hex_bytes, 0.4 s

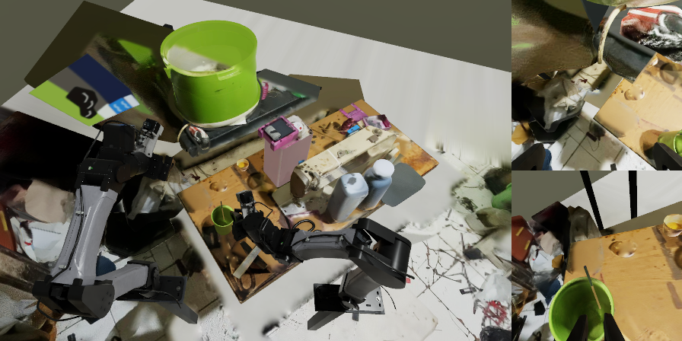R -67 855 407, -58 42 70, 82 26 52, 15. L -284 684 498, 17 72 67, 94 8 -33, 92. Camera 993, 0 83 56, 100 0 0

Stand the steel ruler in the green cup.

6C28F67265A0478B96D7D800800800800800800007
